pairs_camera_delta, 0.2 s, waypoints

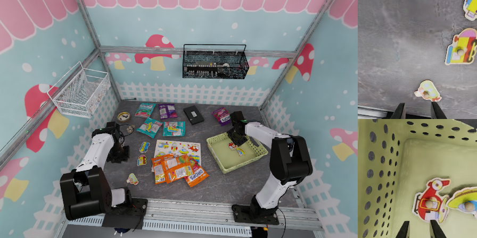R 340 130 899, 16 39 90, 52 74 -42, 24. L -291 219 766, -1 64 76, 98 -15 13, 28. Camera 833, 1 -64 -77

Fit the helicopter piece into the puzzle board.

R: position x=+3 y=+3 z=-3 rotation rx=-0.8 ry=+0.6 rz=+0.0 grip=+1 | L: position x=+0 y=+0 z=+0 rotation rx=+0.0 ry=+0.0 rz=-0.1 grip=-1
